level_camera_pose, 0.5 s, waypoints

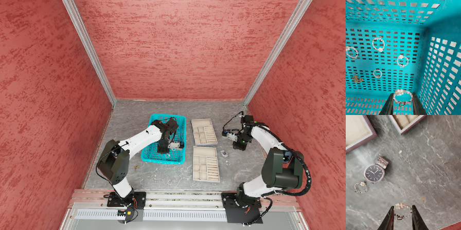R 395 799 402, -5 99 10, 51 -6 86, 26. L -45 781 366, 4 100 3, -3 3 -100, 26. Camera 880, 0 77 63, 100 0 0
R599700351495599510551494586026 L489695341504600503497503400026

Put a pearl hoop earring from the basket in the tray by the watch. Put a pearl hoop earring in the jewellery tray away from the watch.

R572698359478597509530498595022 L515681327501600501515501401022
